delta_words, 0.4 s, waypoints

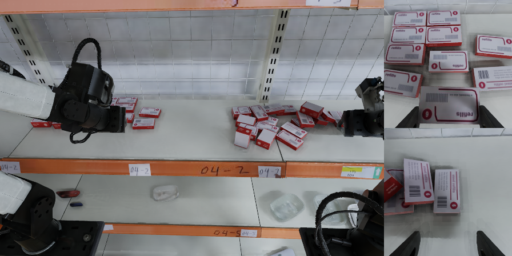R 441 439 480, 4 73 68, 100 0 -6, 64. L -239 420 497, 2 73 68, 100 0 -4, 65. Camera 473, -2 67 74, 100 3 0

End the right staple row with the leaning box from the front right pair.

R left 1 up 3 away 4 tipaway 1 close 1 L down 1 near 1 tipaway 0 close 14
